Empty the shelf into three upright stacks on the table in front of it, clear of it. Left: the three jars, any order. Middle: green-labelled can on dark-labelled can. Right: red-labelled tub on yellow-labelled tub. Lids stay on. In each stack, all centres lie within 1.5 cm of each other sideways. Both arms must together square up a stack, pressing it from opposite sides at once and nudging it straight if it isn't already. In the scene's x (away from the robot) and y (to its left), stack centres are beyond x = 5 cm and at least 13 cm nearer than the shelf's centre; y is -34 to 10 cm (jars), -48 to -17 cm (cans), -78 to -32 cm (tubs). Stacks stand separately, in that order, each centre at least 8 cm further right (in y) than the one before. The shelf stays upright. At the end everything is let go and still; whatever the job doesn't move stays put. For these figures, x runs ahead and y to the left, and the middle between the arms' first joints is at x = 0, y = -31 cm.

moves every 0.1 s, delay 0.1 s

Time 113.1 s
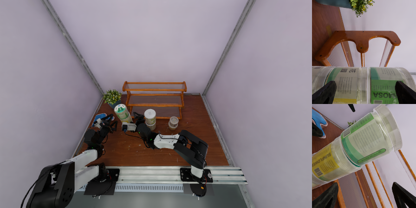C551 R457651342444506582532410529090 L426655348533499594496400500089

R497501516521501478500 L501496509502496501500
R495497516520501481500 L500495509502497501500
R494492513518500485500 L499495507502497502500
R493489511515500488500 L500495506502498502500
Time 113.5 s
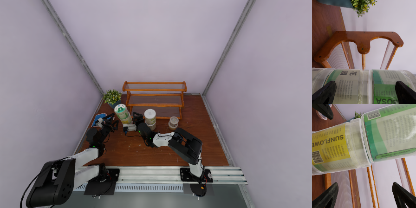C551 R456657346445505583514402515090 L426655350532499595496400500089

R493489509513500490500 L500497505
R493490508511500491500 L500498504
R493492508510500491500 L500498504
R494494508509500492500 L501497504
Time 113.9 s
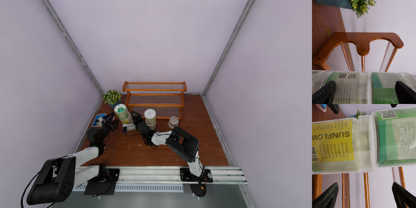C551 R454658348445502584502400504090 L426655351532499595496400500089

R494494508509500493500 L501497504
R495493505507500495500 L501497503
R496492503505500497500 L500497502
R497489502504500499500 L500497501
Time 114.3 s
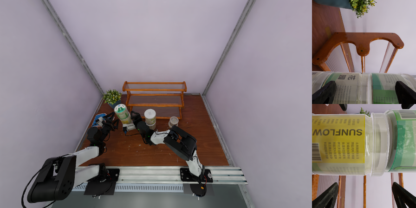C551 R454660350445501584496400499090 L426655352532499595496400500089

R497489501503500500500 L500498501
R497490501 L500498501
R497490501 L500498501
R497490501 L500498501
R497490501 L500498501
